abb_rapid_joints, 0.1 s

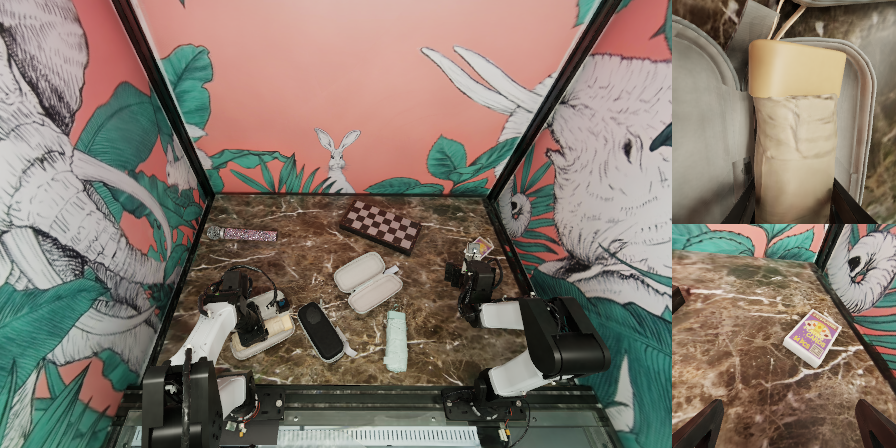R joints 3 88 22 40 22 -3, 373 -352 73, 83 -35 -43, -28 -93 22, 93. L joints 6 66 32 -49 11 68, 177 288 29, 12 -19 -97, -89 -45 -2, 46. Camera -129 87 894, 63 -2 -78, 0 -100 2
T_ROB_R: MoveAbsJ [2.5,88.4,21.9,40.3,22.1,-2.9], vmax, fine, tool0;
T_ROB_R: g_MoveTo 93.2;
T_ROB_L: MoveAbsJ [5.6,66.4,31.9,-48.9,10.8,68.0], vmax, fine, tool0;
T_ROB_L: g_MoveTo 45.9;

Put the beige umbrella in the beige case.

T_ROB_L: MoveAbsJ [4.3,67.8,30.5,-47.9,10.0,66.8], vmax, fine, tool0;
T_ROB_L: g_MoveTo 61.4;
